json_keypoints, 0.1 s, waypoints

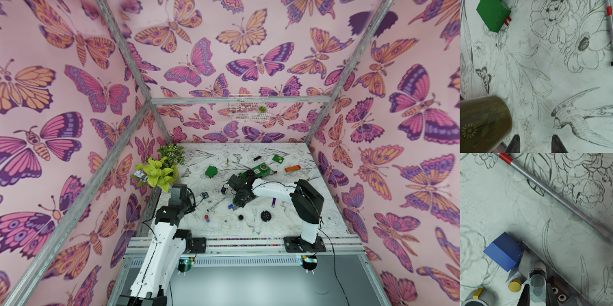R 216 37 51, 7 23 -97, 95 -30 0, 14. L 197 286 144, 59 -5 -81, -77 -34 -54, 27. Camera -114 77 889, 65 0 -76, -1 -100 0
{"right": {"points": [208.1, 9.7, 167.2, 199.7, 41.8, 50.6, 232.6, 31.6, 50.5]}, "left": {"points": [126.7, 291.7, 241.5, 179.1, 278.2, 131.9, 214.9, 294.3, 156.9]}}

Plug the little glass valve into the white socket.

{"right": {"points": [210.2, 12.7, 166.1, 204.3, 42.3, 49.1, 231.4, 33.6, 49.0]}, "left": {"points": [126.8, 292.4, 241.6, 178.4, 278.9, 131.5, 214.9, 294.8, 156.8]}}
